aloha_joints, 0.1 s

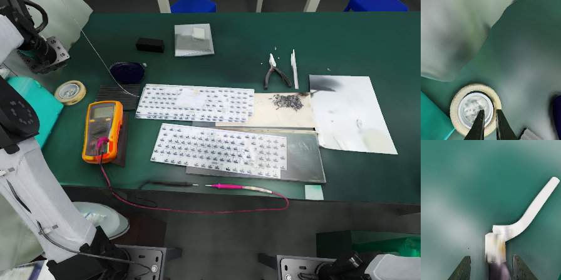R joints -53 102 50 0 1 0, 253 -569 40, 36 -50 -78, -80 -60 1, 44. L joints 27 135 119 -39 -8 -10, 522 523 110, 46 39 -80, 64 -77 -1, 14. Camera 56 3 530, 46 6 -89, 6 -100 -4
[0.474, 2.348, 2.077, -0.674, -0.135, -0.173, 0.15, -0.919, 1.772, 0.876, -0.008, 0.012, 0.001, 0.48]

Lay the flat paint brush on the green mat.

[0.474, 2.348, 2.077, -0.674, -0.135, -0.173, 0.14, -0.936, 1.777, 0.887, 0.001, -0.009, -0.022, 0.48]
